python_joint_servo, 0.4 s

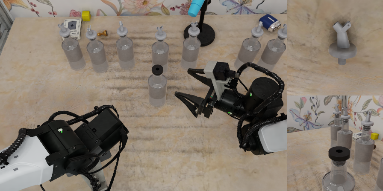R joints 15 107 35 73 -47 0, 370 -72 149, 46 89 0, 89 -46 1, 74. L joints -47 77 50 -54 -23 107, 211 171 85, 39 16 -91, -45 89 -3, 48. Camera -8 0 705, 52 5 -85, 3 -100 -4
right.servo_j([0.269, 1.876, 0.609, 1.275, -0.820, -0.004])
right.gripper.move(0.074)
left.servo_j([-0.822, 1.345, 0.866, -0.943, -0.402, 1.867])
left.gripper.move(0.048)

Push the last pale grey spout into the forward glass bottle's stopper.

right.servo_j([0.267, 1.884, 0.611, 1.273, -0.825, -0.005])
right.gripper.move(0.075)
left.servo_j([-0.826, 1.333, 0.864, -0.976, -0.413, 1.873])
